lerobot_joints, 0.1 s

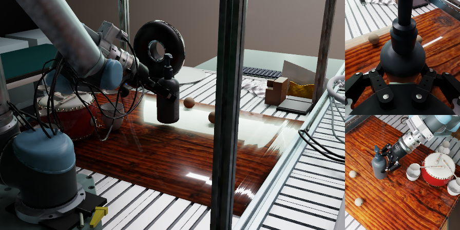R joints 7 -94 141 -183 -119 25, 520 10 103, 68 -40 -62, -50 -87 1, 72. Camera -516 -587 507, 81 45 -37, 49 -87 0
{"j1.pos": 7.0, "j2.pos": -94.2, "j3.pos": 140.9, "j4.pos": -183.4, "j5.pos": -118.7, "j6.pos": 25.0, "grip.pos": 80}

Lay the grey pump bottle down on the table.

{"j1.pos": 6.8, "j2.pos": -94.1, "j3.pos": 141.2, "j4.pos": -183.8, "j5.pos": -118.5, "j6.pos": 24.8, "grip.pos": 35}
